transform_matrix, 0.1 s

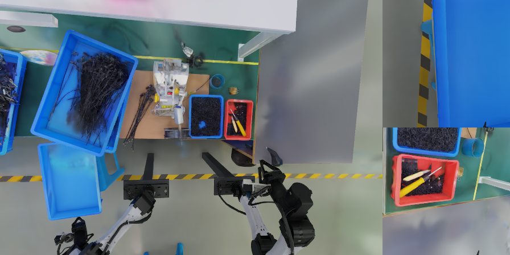R 202 -205 334, 59 16 -79, 78 13 61, 38. L -230 609 -151, 24 32 -92, 96 5 26, 56. Camera 422 185 1099, -9 -15 -98, 1 -99 15
right matrix: -0.199 0.784 0.588 0.202 0.978 0.126 0.164 -0.205 0.055 0.608 -0.792 0.334; gripper: 0.038
left matrix: -0.130 0.963 0.235 -0.230 0.948 0.051 0.315 0.609 0.292 0.264 -0.919 -0.151; gripper: 0.056

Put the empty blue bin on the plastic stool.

done
